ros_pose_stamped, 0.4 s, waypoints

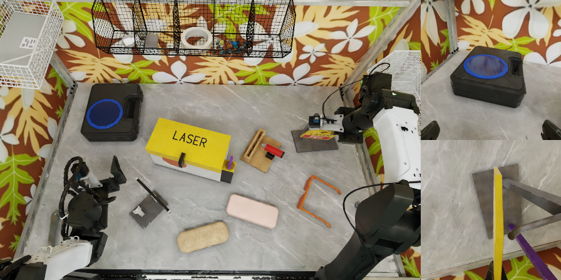R 442 -397 158, 24 2 -97, 97 -10 24, 4. L 340 323 136, 97 21 -14, 22 -97 9, 93. Camera 66 -2 834, 46 -1 -89, 1 -100 1
right_pose: {position: {x: 0.4421, y: -0.3966, z: 0.1581}, orientation: {x: 0.734, y: 0.668, z: 0.097, w: 0.074}}
right_gripper: {position: 0.0038}
left_pose: {position: {x: 0.3400, y: 0.3231, z: 0.1355}, orientation: {x: -0.747, y: -0.114, z: -0.654, w: 0.039}}
left_gripper: {position: 0.0934}

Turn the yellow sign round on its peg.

right_pose: {position: {x: 0.4396, y: -0.3970, z: 0.1561}, orientation: {x: 0.736, y: 0.668, z: 0.090, w: 0.070}}
right_gripper: {position: 0.0000}
left_pose: {position: {x: 0.3400, y: 0.3231, z: 0.1357}, orientation: {x: -0.747, y: -0.114, z: -0.654, w: 0.039}}
